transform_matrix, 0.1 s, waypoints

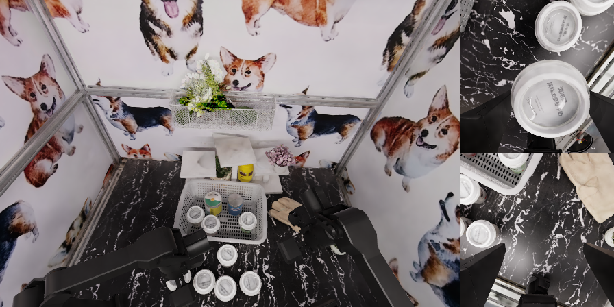R 171 -236 241, 23 10 -97, 41 -91 0, 82. L 92 129 163, 1 0 -100, -89 -46 -1, 69. Camera -91 -11 893, 69 -1 -72, 1 -100 3
right matrix: 0.883 0.412 0.226 0.171 0.399 -0.911 0.102 -0.236 0.248 0.000 -0.969 0.241; gripper: 0.082
left matrix: 0.464 -0.886 0.005 0.092 -0.886 -0.464 0.003 0.129 0.000 -0.006 -1.000 0.163; gripper: 0.069

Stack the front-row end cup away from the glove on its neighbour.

right matrix: 0.881 0.418 0.222 0.171 0.404 -0.908 0.106 -0.236 0.246 -0.004 -0.969 0.242
left matrix: 0.466 -0.885 -0.003 0.108 -0.885 -0.466 -0.005 0.059 0.004 0.005 -1.000 0.163; gripper: 0.064
